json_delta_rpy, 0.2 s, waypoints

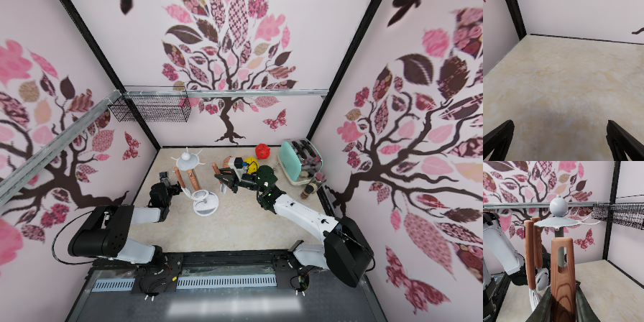R 267 23 332, 24 96 11, 97 -24 -1, 23. L 387 335 84, 91 17 -37, 18 -98 -2, 95. Camera -58 -59 799, 64 -2 -77, -2 -100 0

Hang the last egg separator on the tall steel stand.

{"right": {"position": {"x": -0.9, "y": -1.0, "z": 2.1}, "rotation": {"roll": 0.1, "pitch": -0.2, "yaw": -0.3}, "grip": 0.00}, "left": {"position": {"x": 0.0, "y": 0.2, "z": 0.0}}}
